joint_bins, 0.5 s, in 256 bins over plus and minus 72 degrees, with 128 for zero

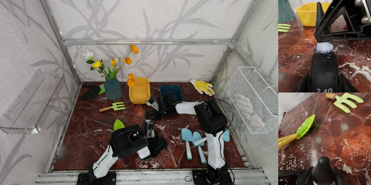R joints 29 123 73 -6 -52 -20, 365 16 59, -2 86 -52, 88 -23 -42, 35. L joints -67 124 44 37 -62 -39, 287 14 22, 95 4 -31, 4 -100 0, 51. Camera -155 98 900, 66 -3 -75, -2 -100 1

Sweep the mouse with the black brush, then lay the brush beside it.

127 128 133 129 118 128 0 128 128 128 128 128 128 29
